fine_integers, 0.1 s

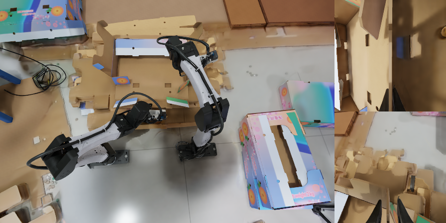R 332 -247 283, 28 -65 -71, -96 -20 -20, 20. L 231 -1 125, 66 -42 -62, -66 5 -75, 3. Camera -151 -29 1017, 36 -6 -93, -8 -100 3
33222,-24746,28250,19810,-17411,9908,2012,23064,-110,12530,-15898,20464,-11846,314

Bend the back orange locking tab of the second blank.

33026,-24837,28128,19488,-17452,10037,1972,23061,-96,12508,-15877,20456,-11858,0
